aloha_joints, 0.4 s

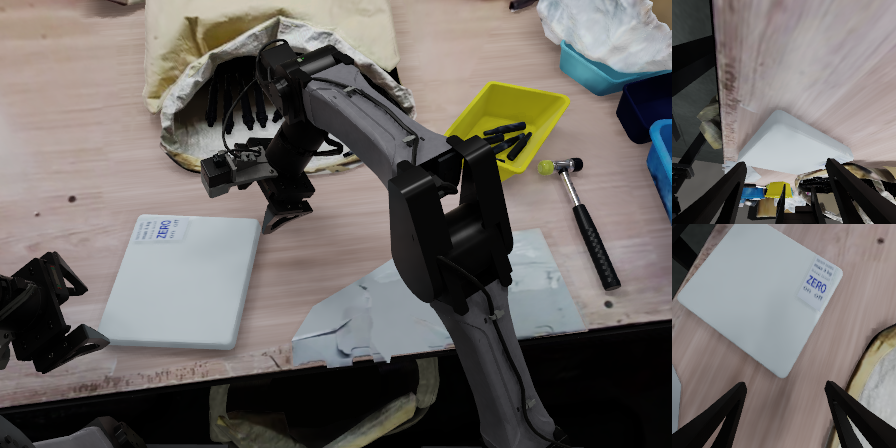R joints 32 139 124 -72 -33 -86, 361 108 66, -25 49 -83, 88 48 2, 83. L joints 39 79 49 -64 21 -82, 186 311 73, 17 -31 -93, 85 53 -3, 83. Camera -8 0 698, 47 -2 -88, 0 -100 2
[0.680, 1.371, 0.861, -1.121, 0.366, -1.434, 0.90, 0.562, 2.420, 2.163, -1.248, -0.569, -1.505, 0.90]

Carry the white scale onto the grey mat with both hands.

[0.767, 1.294, 0.788, -1.078, 0.430, -1.518, 0.89, 0.557, 2.414, 2.159, -1.299, -0.610, -1.556, 0.90]
